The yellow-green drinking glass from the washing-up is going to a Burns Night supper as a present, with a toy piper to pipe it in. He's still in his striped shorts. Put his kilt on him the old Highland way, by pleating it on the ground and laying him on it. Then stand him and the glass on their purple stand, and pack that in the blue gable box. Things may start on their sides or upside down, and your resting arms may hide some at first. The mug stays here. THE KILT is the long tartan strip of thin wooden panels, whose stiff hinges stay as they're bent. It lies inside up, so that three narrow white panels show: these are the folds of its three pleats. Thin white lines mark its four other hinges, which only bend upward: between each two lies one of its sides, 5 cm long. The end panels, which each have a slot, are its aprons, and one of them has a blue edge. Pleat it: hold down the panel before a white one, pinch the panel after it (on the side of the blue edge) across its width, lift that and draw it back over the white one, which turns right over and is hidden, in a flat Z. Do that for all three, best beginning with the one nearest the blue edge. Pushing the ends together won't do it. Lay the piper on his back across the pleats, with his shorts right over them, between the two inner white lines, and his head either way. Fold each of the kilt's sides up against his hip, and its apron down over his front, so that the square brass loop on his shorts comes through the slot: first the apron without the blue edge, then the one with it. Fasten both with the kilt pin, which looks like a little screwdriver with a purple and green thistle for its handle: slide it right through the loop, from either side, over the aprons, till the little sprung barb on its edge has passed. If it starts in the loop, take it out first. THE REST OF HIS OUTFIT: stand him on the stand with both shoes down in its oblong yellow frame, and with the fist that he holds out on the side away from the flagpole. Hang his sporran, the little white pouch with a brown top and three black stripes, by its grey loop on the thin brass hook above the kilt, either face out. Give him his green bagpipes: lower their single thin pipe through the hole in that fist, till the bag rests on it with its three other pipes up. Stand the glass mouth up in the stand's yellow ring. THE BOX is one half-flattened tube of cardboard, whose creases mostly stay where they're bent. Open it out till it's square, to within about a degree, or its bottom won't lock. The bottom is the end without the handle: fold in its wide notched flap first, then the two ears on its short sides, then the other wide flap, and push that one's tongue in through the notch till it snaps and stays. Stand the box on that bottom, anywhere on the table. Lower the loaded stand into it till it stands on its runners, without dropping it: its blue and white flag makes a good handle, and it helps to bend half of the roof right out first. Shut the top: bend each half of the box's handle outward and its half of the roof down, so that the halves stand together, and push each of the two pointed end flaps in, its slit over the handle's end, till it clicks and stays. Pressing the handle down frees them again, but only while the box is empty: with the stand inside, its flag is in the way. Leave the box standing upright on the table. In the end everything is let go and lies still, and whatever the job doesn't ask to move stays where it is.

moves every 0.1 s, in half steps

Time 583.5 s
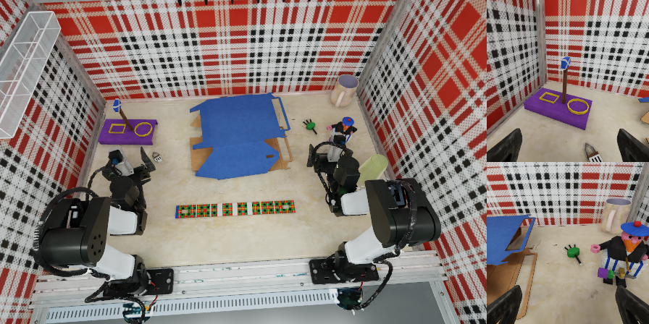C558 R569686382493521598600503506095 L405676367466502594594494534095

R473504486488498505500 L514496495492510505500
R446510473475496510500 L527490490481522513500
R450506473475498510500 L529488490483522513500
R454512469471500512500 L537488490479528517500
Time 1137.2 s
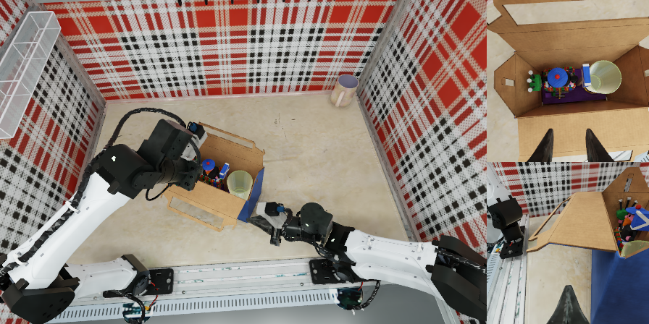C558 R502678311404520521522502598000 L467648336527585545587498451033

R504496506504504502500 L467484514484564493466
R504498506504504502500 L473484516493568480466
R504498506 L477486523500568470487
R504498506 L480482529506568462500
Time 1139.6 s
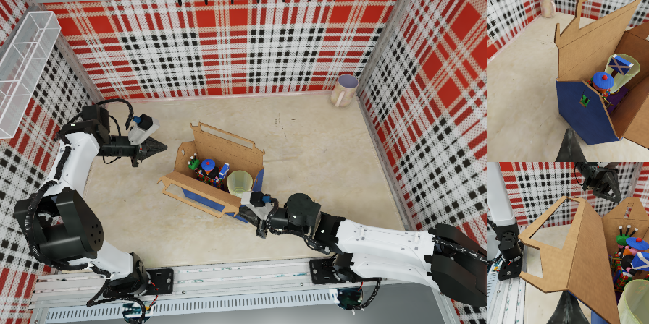C558 R492666314404518522522501597000 L442660361581551531538496407000

R507478514 L514470493508506495500
R509484517 L512470493508504495500
R509482517 L512470493508504495500
R509480517 L512470493508506495500
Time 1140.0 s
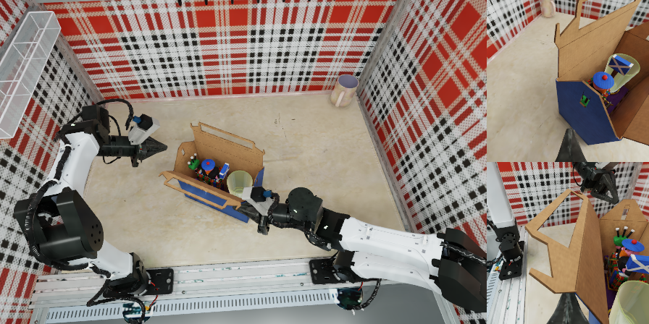C558 R493664315404520521522502598000 L442660361581551531538496407000

R507478516 L514470493508506495500
R507478516 L514470493508506495500
R505482514 L514470493510506495500
R503486510506502500500 L512470493510504495500
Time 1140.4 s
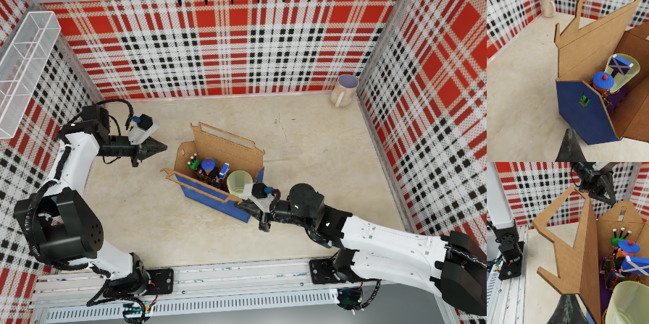C558 R494663316404521521522502598000 L442660361581551531538496407000

R501490508506504502500 L512470493510504495500
R501492510504504502500 L514472493508506495500
R501494510504504504500 L514472493508506495500
R501492510504504504500 L514474493506506494500
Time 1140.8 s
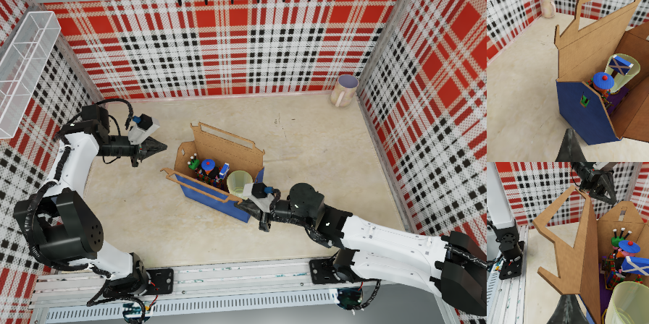C558 R494663316404521521522502598000 L442660361581551531538497407000

R501492508504504502500 L512474493506504494500
R501492510506504502500 L512474493508504495500
R501494510504506502500 L512474493508506495500
R501494510504506502500 L514474493506506494500
R501494510504506502500 L515474491506506494500
R501492508506504502500 L514474493508506495500
R500494508504504502500 L512474493508504495500
R500494508504504502500 L512474493508504495500
R500494508504504504500 L514474493506506494500
R500492508504504504500 L515474491506506494500
R500492508504504502500 L515474491506506494500
R500494508504504502500 L512474493506504494500
R500494508504504502500 L512474493508504495500
R513504483502506500500 L512474493508504495500
R527514458498508498500 L515474491506506494500
R527518460498508496500 L515474491506506494500
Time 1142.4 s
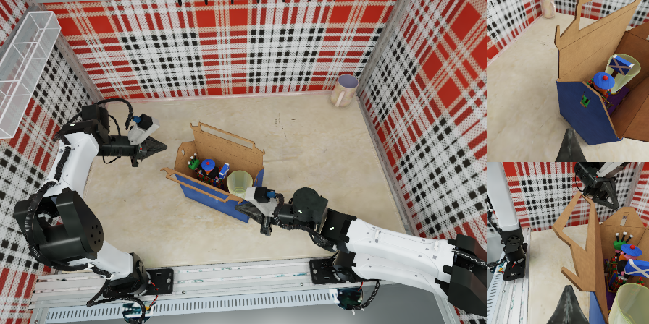C558 R495660311404518520520501598000 L442660361581551531538497407000

R525512459498512494536 L515474491506506494500
R516502461501516490536 L512474493506504494500
R501492450507522478523 L512474493508504495500
R487470449518530471500 L512474493508504495500
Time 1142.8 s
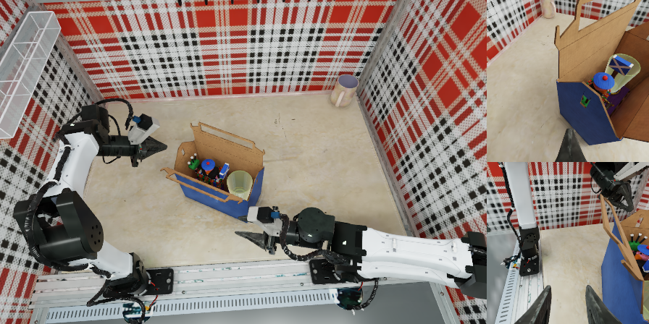C558 R495657299404520519519497598035 L442660361580550531538497407000

R474460474528540464500 L512474493506504494500
R472470500535546458500 L512478493504504494500
R478492525541548452500 L512478493504504494500
R486496537543544453500 L512478493504504494500
